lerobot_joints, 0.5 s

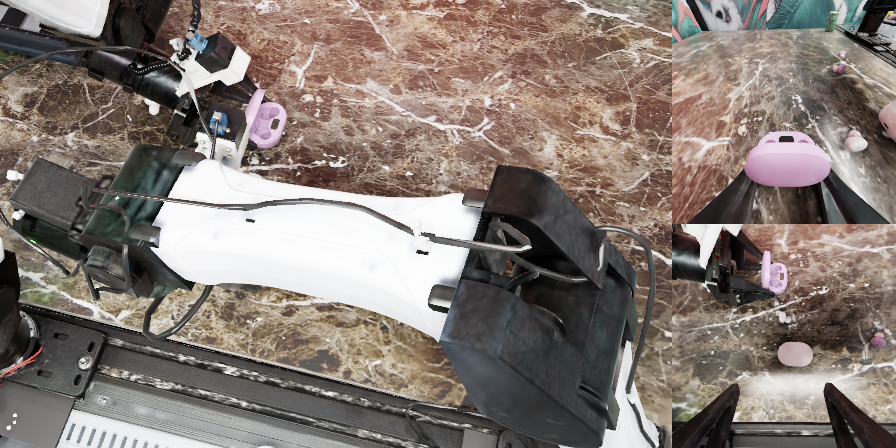R joints 82 118 97 -61 30 84, 141 105 101, 51 5 -86, -4 -100 -8, 82. L joints -2 121 58 -23 64 85, 320 133 12, -3 -91 -42, -100 3 0, 57. Camera -94 -70 700, 40 10 -91, 23 -97 0
{"right_j1.pos": 81.8, "right_j2.pos": 118.2, "right_j3.pos": 97.0, "right_j4.pos": -61.0, "right_j5.pos": 30.0, "right_j6.pos": 83.8, "right_grip.pos": 88, "left_j1.pos": -2.2, "left_j2.pos": 120.7, "left_j3.pos": 57.8, "left_j4.pos": -22.7, "left_j5.pos": 64.5, "left_j6.pos": 85.1, "left_grip.pos": 61}

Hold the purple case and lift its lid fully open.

{"right_j1.pos": 81.9, "right_j2.pos": 121.8, "right_j3.pos": 97.5, "right_j4.pos": -64.9, "right_j5.pos": 29.8, "right_j6.pos": 88.0, "right_grip.pos": 88, "left_j1.pos": -2.2, "left_j2.pos": 120.8, "left_j3.pos": 58.0, "left_j4.pos": -23.3, "left_j5.pos": 63.7, "left_j6.pos": 84.7, "left_grip.pos": 57}
